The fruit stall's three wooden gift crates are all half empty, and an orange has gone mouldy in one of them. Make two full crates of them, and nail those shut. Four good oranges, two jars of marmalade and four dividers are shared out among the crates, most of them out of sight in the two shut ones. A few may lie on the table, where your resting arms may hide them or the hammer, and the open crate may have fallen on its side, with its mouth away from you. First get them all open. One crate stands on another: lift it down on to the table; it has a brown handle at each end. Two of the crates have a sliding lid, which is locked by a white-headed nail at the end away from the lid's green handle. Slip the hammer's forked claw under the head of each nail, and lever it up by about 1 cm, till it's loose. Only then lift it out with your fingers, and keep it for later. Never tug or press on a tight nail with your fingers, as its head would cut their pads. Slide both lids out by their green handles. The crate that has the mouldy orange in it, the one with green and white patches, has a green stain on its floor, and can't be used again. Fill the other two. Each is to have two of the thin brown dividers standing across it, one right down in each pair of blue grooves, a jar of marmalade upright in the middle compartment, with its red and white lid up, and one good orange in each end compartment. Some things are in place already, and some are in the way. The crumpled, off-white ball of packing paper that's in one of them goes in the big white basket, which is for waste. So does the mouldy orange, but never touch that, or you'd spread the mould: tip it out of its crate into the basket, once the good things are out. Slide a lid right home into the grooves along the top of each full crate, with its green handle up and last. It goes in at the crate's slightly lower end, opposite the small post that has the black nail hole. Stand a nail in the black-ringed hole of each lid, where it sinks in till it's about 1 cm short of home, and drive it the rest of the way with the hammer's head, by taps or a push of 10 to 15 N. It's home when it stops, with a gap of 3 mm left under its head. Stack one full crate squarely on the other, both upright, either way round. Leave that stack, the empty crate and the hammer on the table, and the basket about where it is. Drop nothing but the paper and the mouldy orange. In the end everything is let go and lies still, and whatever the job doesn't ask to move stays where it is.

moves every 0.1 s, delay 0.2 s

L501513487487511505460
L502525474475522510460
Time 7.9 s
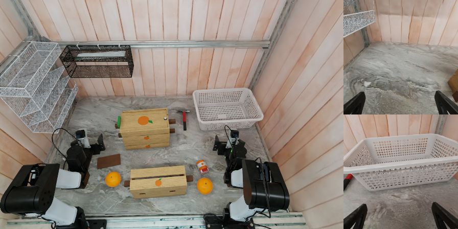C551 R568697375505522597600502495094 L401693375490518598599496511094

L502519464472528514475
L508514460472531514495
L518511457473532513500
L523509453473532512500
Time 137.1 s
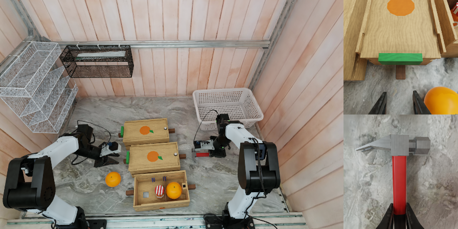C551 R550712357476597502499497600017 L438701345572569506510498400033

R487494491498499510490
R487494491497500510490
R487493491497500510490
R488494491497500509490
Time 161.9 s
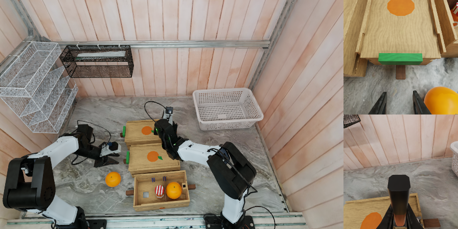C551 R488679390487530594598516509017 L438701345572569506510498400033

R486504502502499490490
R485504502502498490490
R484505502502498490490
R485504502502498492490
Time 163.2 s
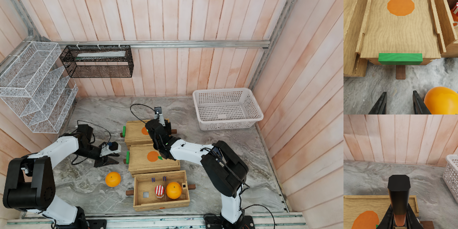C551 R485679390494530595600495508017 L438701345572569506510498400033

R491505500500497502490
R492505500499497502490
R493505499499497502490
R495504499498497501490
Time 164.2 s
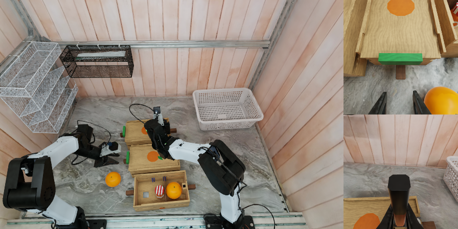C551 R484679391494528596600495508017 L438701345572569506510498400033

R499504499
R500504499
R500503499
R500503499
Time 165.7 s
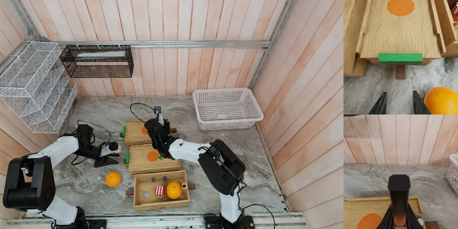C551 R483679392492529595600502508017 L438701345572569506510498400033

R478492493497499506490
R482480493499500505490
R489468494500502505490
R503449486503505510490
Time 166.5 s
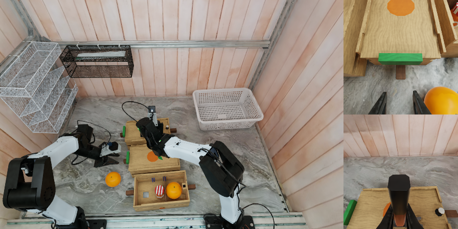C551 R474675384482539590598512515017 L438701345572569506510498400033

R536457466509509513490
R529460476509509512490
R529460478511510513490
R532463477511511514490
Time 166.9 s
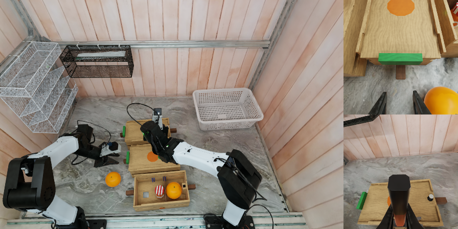C551 R479671373478540589597519516017 L438701345572569506510498400033

R537468469511511514490
R530462480512511514490
R529464484513512516490
R528471486513512516490
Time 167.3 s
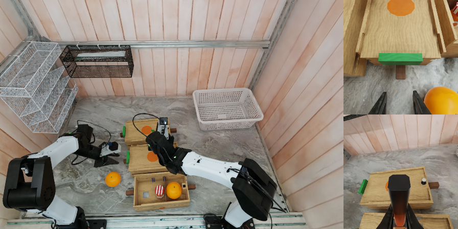C551 R485673362476541588596522516017 L438701345572569506510498400033

R530479483512512515490
R527475487512512516490
R522470495513512517490
R518469500513513517490
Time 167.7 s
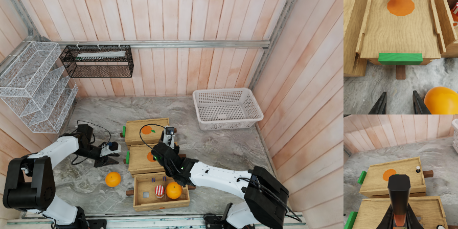C551 R490679355475542587595526515017 L438701345572569506510498400033

R516470503513512516490
R515473503512511514490
R515475503511510512490
R515478502510510511490
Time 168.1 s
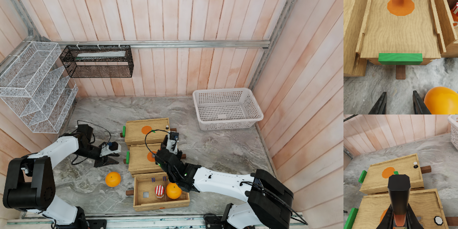C551 R491680353474537589594532513017 L438701345572569506510498400033

R514479502510510509490
R514481502509509508490
R514484502508509507490
R513485503507508506490
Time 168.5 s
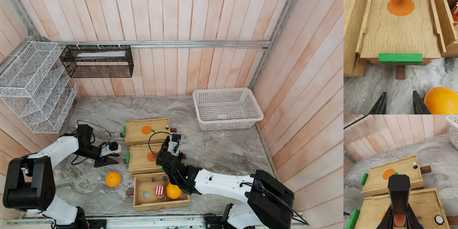C551 R492680353474534590593536512017 L438701345572569506510498400033

R513484503507508506490
R513484503506508505490
R513484503506508505490
R513484503506508505490
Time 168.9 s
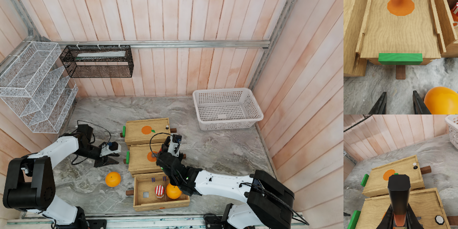C551 R492680352474533591592537513017 L438701345572569506510498400033

R513484503506508505490
R512485503506507504490
R511485503506507503490
R509485504505506503490
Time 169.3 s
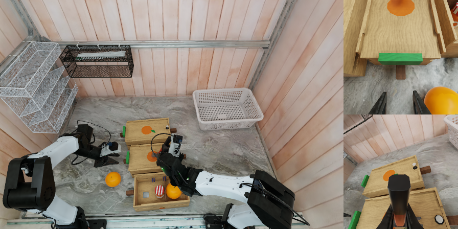C551 R493680352475532591592538511017 L438701345572569506510498400033

R505485504505505503490
R502487503504503503490
R500490503503501503490
R499494501
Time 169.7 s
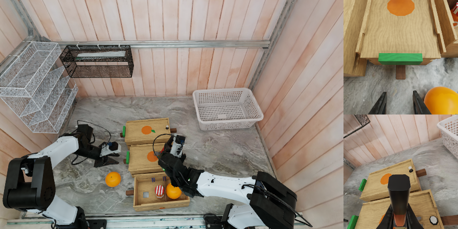C551 R495678353480529594592539508017 L438701345572569506510498400033

R498496501
R499499500
R499501500
hold
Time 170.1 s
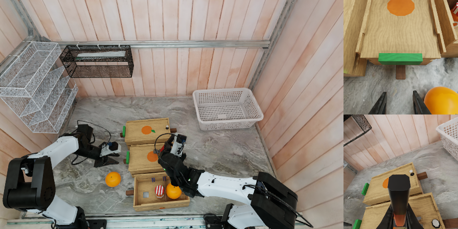C551 R495676353479527594591541508017 L438701345572569506510498400033

hold
R500503499500500500490
R502505499
R502510498
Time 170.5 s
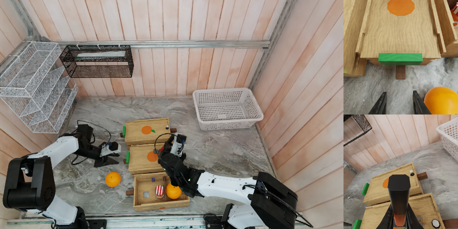C551 R495676353479527594591541509017 L438701345572569506510498400033

R502514498
R501513499
R501510500499500499490
R501510500
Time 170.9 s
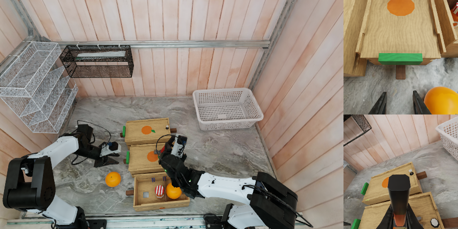C551 R496677353479526594591542509017 L438701345572569506510498400033

R505511500498500498490
R507511500498500497490
R507509500498500498490
R506506500
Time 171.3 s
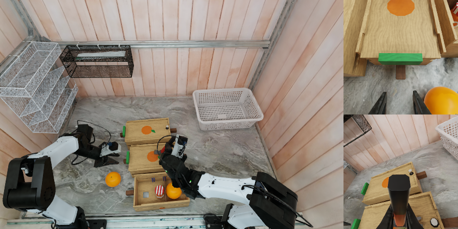C551 R496678353479526594591541509017 L438701345572569506510498400033

R506505500
R504505500
R502506500
R501506499
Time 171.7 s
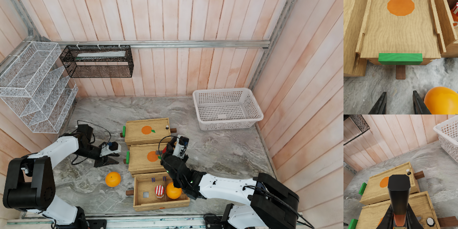C551 R498678353480526594591541508017 L438701345572569506510498400033

R501506499
R501506499
R501505500
R501503500
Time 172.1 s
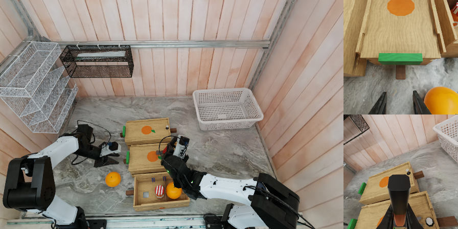C551 R498679353479526594591541508017 L438701345572569506510498400033

R500502500
R500502499
R500502499
R500502499
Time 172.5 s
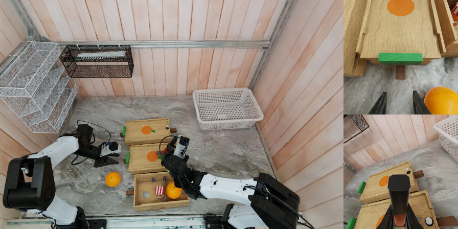C551 R498679353479527594591541509017 L438701345572569506510498400033

hold
hold
hold
hold
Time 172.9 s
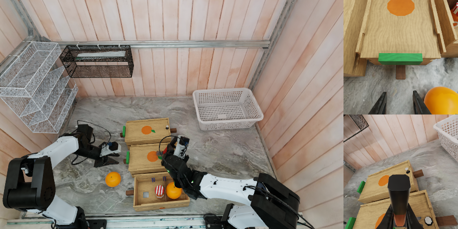C551 R498680353479528594591541508017 L438701345572569506510498400033

R502501500
R505501500
R507501500500500499490
R508501500
R509501501
R509501502
R509501502
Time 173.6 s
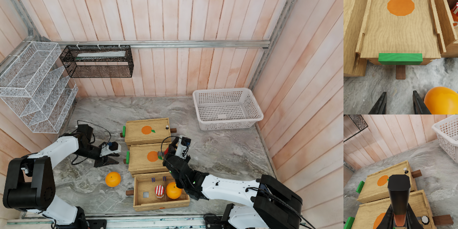C551 R500680352479527594591541508017 L438701345572569506510498400033

R508501502
R508501501
R509501501
R508501501
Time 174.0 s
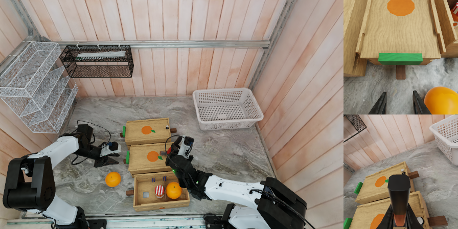C551 R503679353479527594591541508017 L438701345572569506510498400033

R505501501
R502501501
R502501501
R502500501
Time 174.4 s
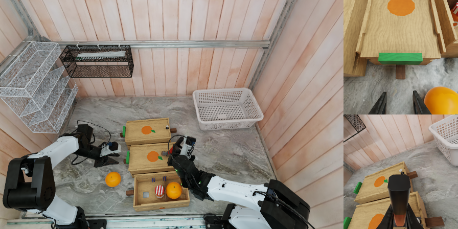C551 R504680353478528594591541509017 L438701345572569506510498400033

R502501501
R502501501
R502500501
R502500501
R502500501
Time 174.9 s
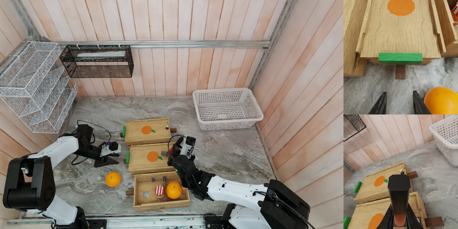C551 R504680353478528594591541509017 L438701345572569506510498400033

R502500501
R502501501
R502500501
R502500501
R500501501501502492490
R498502500502502486490
R494501500502502482490
R492501500502503481490
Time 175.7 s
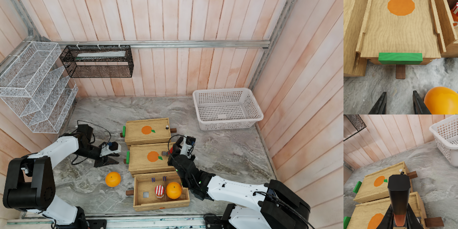C551 R504680353478528594592538510017 L438701345572569506510498400033

R491501500502503480490
R491502500502503480490
R491502500502503481490
R491503500502502482490
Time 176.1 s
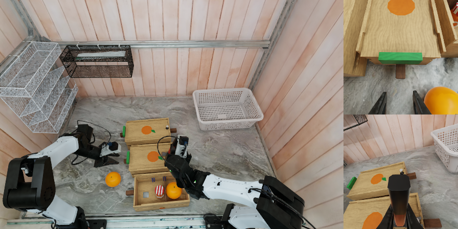C551 R501679352483529594597522511017 L438701345572569506510498400033

R493503500501502485490
R493504500501502486490
R492504499501501486490
R491504499501501486490
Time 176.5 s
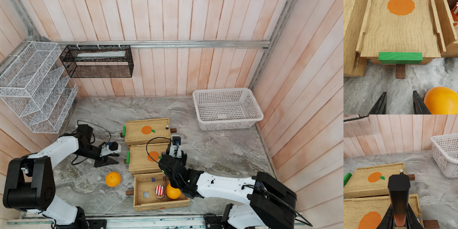C551 R498679352487529595599511510017 L438701345572569506510498400033

R491504499500501488490
R492504499500500490490
R494504499500500492490
R495504499500500494490
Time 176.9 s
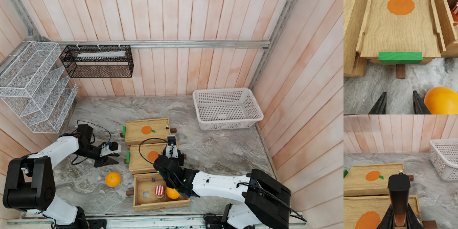C551 R497679353491529595600501509017 L438701345572569506510498400033

R495504499500500496490
R495504498500500497490
R495504498500500497490
R496504499
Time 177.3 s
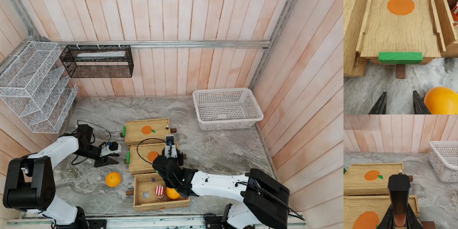C551 R497679353491529595600499509017 L438701345572569506510498400033

R498504500
R498504499
R498504499
R498504499
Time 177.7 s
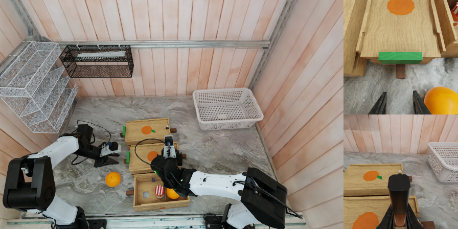C551 R496679353493528596600497508017 L438701345572569506510498400033

R498504499
R498504499
R499504499
R499503499
R499503499
R499503499
R495502499498499505490
R490500499497499512490
R484500498497500512490
R478501497497499512490
R475498495496498510490
R475494493495497508490
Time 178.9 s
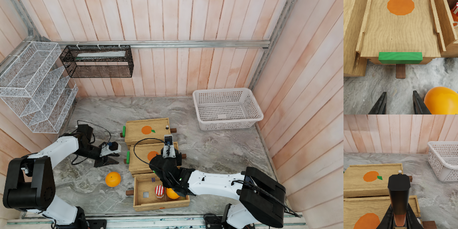C551 R495679353495528596600498505017 L438701345572569506510498400033

R480482492493496503490
R488471493493497499490
R498462496493498493490
R505456499493499489490
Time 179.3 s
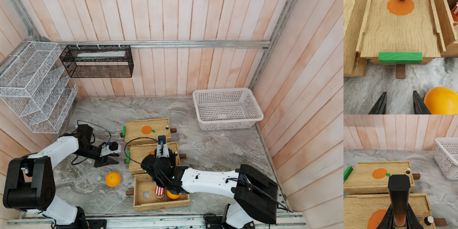C551 R488678351491536593599497511017 L438701345572569506510498400033

R513460500491499485490
R518465501490498483490
R524476503488498481490
R528484505487498479490
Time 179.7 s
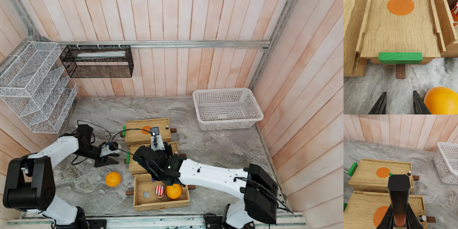C551 R487667351492546589598485516017 L438701345572569506510498400033

R529491506485497479490
R530494506485497480490
R532497507484496482490
R533500507484495483490
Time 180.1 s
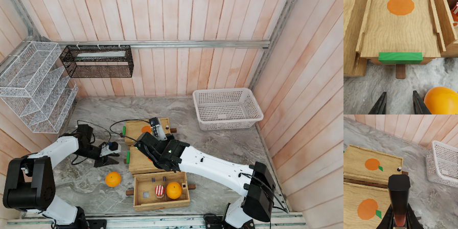C551 R494665354502560580592468522017 L438701345572569506510498400033

R535504508483495484490
R534507509482495485490
R534511510481494487490
R534514510481494488490
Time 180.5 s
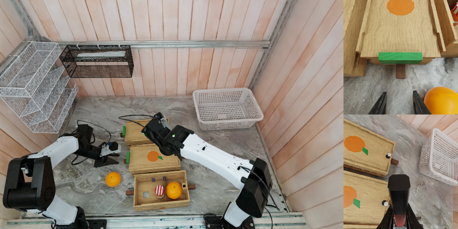C551 R505668357512574566584457533017 L438701345572569506510498400033

R534518509480494490490
R532519509480494491490
R522511506486495495490
R520512506487495496490
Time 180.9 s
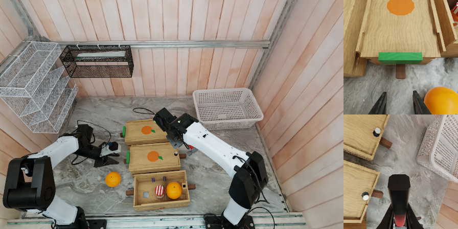C551 R516677361521586547577456546017 L438701345572569506510498400033

R522514507486496497490
R519511507489497497490
R522517508487498497490
R522519506485497498490
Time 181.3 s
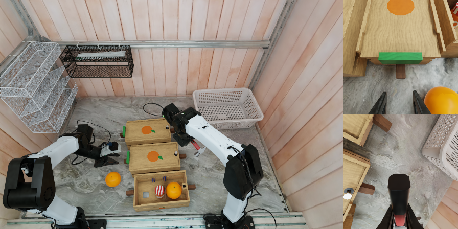C551 R523684364524592532574462555017 L438701345572569506510498400033

R518515505487498499490
R519519505485499499490
R518522504483498500490
R514517502486498500490
